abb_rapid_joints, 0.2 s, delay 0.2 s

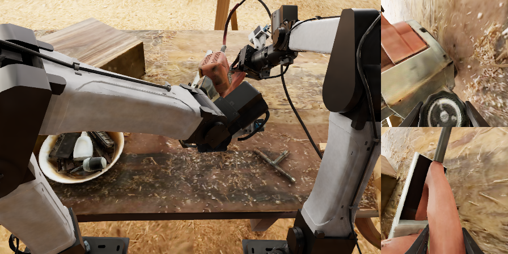R joints 0 117 89 -28 -29 12, 510 -152 112, 49 48 -73, 8 -85 -52, 42. L joints -58 98 62 -25 -35 36, 287 -52 102, 70 -3 -72, -72 -9 -69, 52. Camera -77 1 542, 63 -1 -77, 1 -100 2
T_ROB_R: MoveAbsJ [-0.4,117.2,89.0,-28.1,-29.1,12.3], vmax, fine, tool0;
T_ROB_R: g_MoveTo 42.4;
T_ROB_L: MoveAbsJ [-58.3,98.0,61.6,-25.3,-35.3,36.0], vmax, fine, tool0;
T_ROB_L: g_MoveTo 51.6;

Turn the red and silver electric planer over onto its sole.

T_ROB_R: MoveAbsJ [6.5,115.1,99.6,-38.0,-6.2,0.1], vmax, fine, tool0;
T_ROB_R: g_MoveTo 0.0;
T_ROB_L: MoveAbsJ [-58.1,93.4,54.1,-8.6,-27.5,24.3], vmax, fine, tool0;
T_ROB_L: g_MoveTo 11.7;
